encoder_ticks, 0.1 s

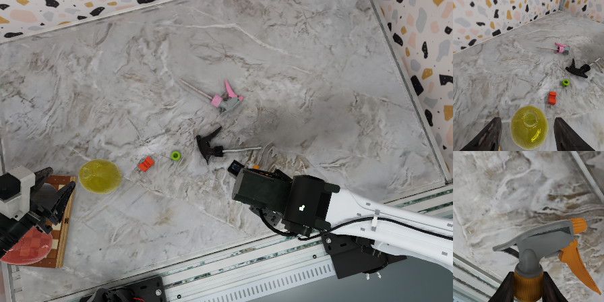R joints 57 82 54 -54 2 17, 150 -89 80, 12 10 -99, 63 -78 0, 28. L joints 32 73 48 -42 60 63, 291 312 187, 62 -64 -44, -71 -70 1, 53. Camera 155 0 764, 17 -4 -98, -27 -96 0
2693,2978,2662,1433,2076,2244,28,2414,2878,2595,1572,2736,2763,53

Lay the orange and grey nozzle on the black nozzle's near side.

2694,2973,2671,1428,2077,2244,21,2414,2878,2595,1572,2736,2763,53
